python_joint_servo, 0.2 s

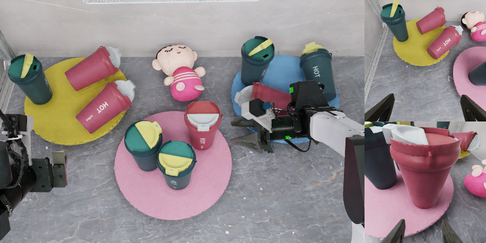R joints 5 123 78 -21 -68 -66, 420 -113 96, 8 94 -34, 100 -8 1, 48. L joints -2 52 47 -35 -2 -1, 295 299 225, 77 -1 -64, 0 -100 0, 93. Camera -4 -6 866, 51 3 -86, 1 -100 -2
right.servo_j([0.082, 2.150, 1.363, -0.374, -1.194, -1.145])
right.gripper.move(0.048)
left.servo_j([-0.042, 0.907, 0.824, -0.605, -0.032, -0.022])
left.gripper.move(0.093)

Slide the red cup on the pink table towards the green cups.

right.servo_j([0.088, 2.148, 1.359, -0.347, -1.188, -1.114])
